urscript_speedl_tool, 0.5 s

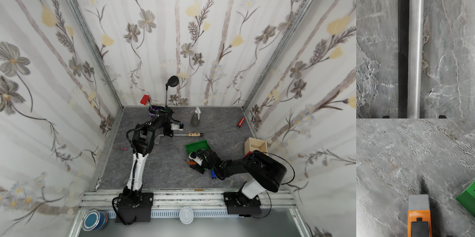R 110 882 323, -69 66 30, 41 2 91, 45. L -41 864 548, 27 96 0, 3 -1 -100, 37. Camera 897, 1 78 63, 100 -1 0

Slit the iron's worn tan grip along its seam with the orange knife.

speedl(in_tool([0.000, 0.000, 0.009, 0.01, 0.00, -0.01]), a=5) # right
rq_move(139) # right
speedl(in_tool([0.000, 0.000, 0.010, 0.00, 0.00, 0.00]), a=5) # left
rq_move(159) # left
